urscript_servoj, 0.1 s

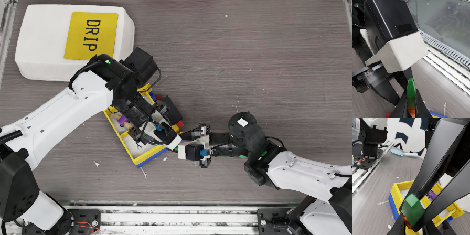R joints 43 83 22 43 -41 -36, 177 12 136, 8 97 -23, 92 2 40, 22. L joints -37 99 79 -71 53 101, 166 13 175, -49 -64 -60, -73 68 -12, 11. Camera -8 -7 851, 33 1 -94, 0 -100 -2
servoj([0.7468, 1.4560, 0.3824, 0.7573, -0.7226, -0.6242]) # right
rq_move(195) # right
servoj([-0.6406, 1.7313, 1.3737, -1.2427, 0.9289, 1.7623]) # left
rq_move(225) # left

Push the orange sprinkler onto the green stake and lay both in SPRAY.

servoj([0.7496, 1.4600, 0.3847, 0.7408, -0.7098, -0.6283]) # right
rq_move(255) # right
servoj([-0.6387, 1.7526, 1.3776, -1.2446, 0.9319, 1.7788]) # left
rq_move(255) # left
